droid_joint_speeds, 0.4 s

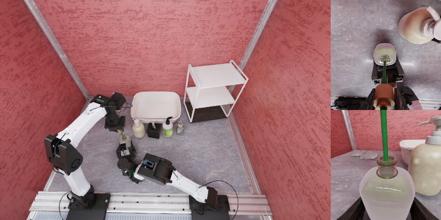R joints 71 150 80 67 57 3, 315 173 41, 97 24 -2, 24 -97 0, 64. L joints -22 105 102 -85 0 -28, 322 178 191, 4 -2 -100, 12 -99 3, 26. Camera -110 -89 898, 64 1 -77, 1 -100 0

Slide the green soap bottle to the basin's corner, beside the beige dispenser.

[0.00, 0.00, 0.00, 0.00, 0.00, 0.00, 0.74, 0.01, -0.09, -0.55, 0.65, 0.02, 0.00, 0.84]
